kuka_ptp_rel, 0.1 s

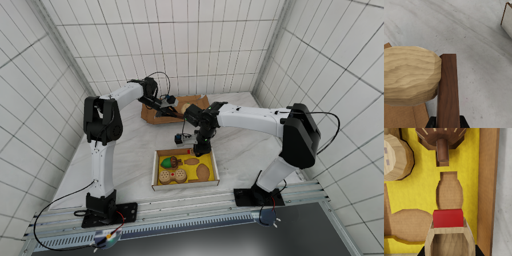R joints 52 90 68 -59 -8 -39, 195 -66 100, 1 21 -98, 100 -7 0, 35. L joints -19 129 114 -62 52 91, 409 24 139, -13 -79 -60, -92 32 -24, 17. Camera -164 -1 675, 66 -7 -75, -11 -99 0

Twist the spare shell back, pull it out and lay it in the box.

R: PTP_REL {A1 0.54, A2 0.97, A3 -1.18, A4 2.49, A5 -0.05, A6 0.83}
R: GRIP(24.2)
L: PTP_REL {A1 -0.02, A2 -0.15, A3 -0.26, A4 0.12, A5 0.00, A6 -0.02}
L: GRIP(2.2)
